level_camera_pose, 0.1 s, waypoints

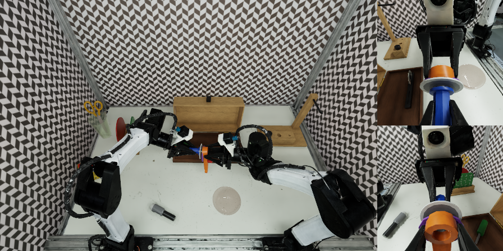R 64 665 409, -98 10 17, 17 0 98, 38. L 6 666 419, 92 37 -14, -16 3 -99, 21. Camera 879, -1 77 63, 100 2 0
R516666352402510517517500598038 L502666355592537486484503401021

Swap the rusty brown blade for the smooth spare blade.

R514666353402510518519500598000 L501667355592537486484503401000
